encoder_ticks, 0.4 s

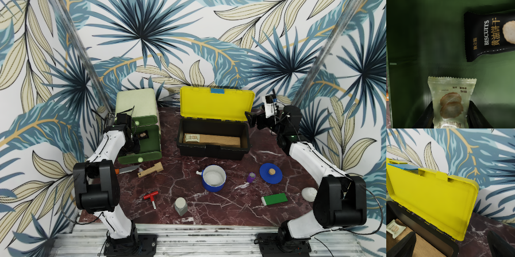R joints 1 89 63 11 -23 -6, 486 -229 277, 88 41 -25, 42 -91 0, 89. L joints 6 100 76 -49 -6 -8, 381 356 107, 25 12 -96, 24 -97 -6, 36. Camera -102 68 904, 61 -2 -79, -1 -100 1
2063,3058,2767,2172,1783,1978,89,2111,3190,2916,1486,1980,1956,36

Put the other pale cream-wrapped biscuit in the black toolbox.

2063,3058,2767,2172,1783,1978,89,2108,3193,3105,1329,1985,1951,34
